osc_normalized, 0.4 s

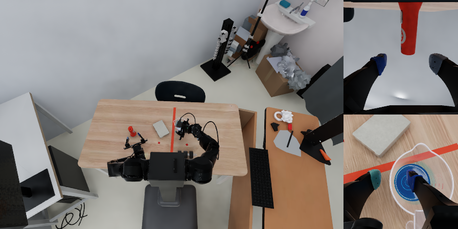R 373 -50 75, 35 63 -70, 92 -37 12, 40. L 301 265 102, 91 39 -16, -39 92 -1, 70. Camera -163 -38 1292, 47 3 -88, 2 -100 -2

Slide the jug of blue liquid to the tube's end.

[0.000, -0.003, -0.002, -0.001, 0.002, -0.005, 1.00, 0.000, 0.000, 0.000, 0.000, 0.000, 0.000, -0.49]
